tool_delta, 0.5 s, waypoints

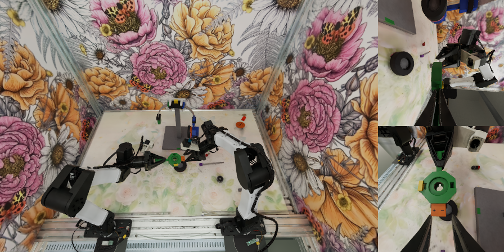R -12 767 435, -79 59 -17, -19 3 98, 37. L -132 750 408, 97 18 18, 19 -98 -7, 7. Camera 887, 0 77 64, 100 0 0

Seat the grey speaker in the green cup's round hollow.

R429449424481443548503 L441528507486477521493
